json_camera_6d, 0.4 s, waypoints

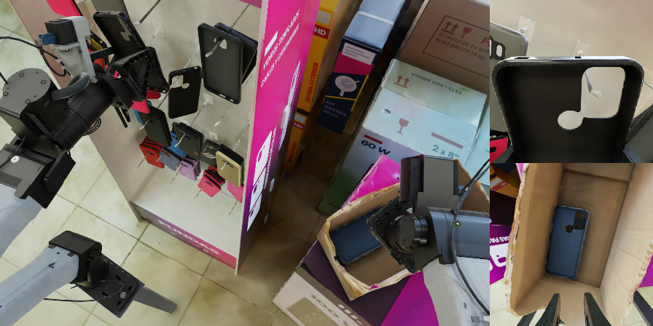R 258 125 641, 16 19 97, 61 76 -25, 23. L -187 -180 604, 49 -77 40, 82 25 -52, 75. Camera 809, 0 -44 -90
{"right": {"position": [0.258, 0.125, 0.641], "rotation": [0.780, -0.625, -0.003, 0.606, 0.757, -0.246], "gripper": 0.023}, "left": {"position": [-0.187, -0.180, 0.604], "rotation": [-0.304, -0.583, -0.753, 0.818, 0.246, -0.520], "gripper": 0.075}}

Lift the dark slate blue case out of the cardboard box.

{"right": {"position": [0.273, 0.133, 0.672], "rotation": [0.851, -0.525, 0.016, 0.496, 0.794, -0.351], "gripper": 0.022}, "left": {"position": [-0.188, -0.183, 0.595], "rotation": [-0.324, -0.563, -0.760, 0.814, 0.244, -0.527], "gripper": 0.060}}
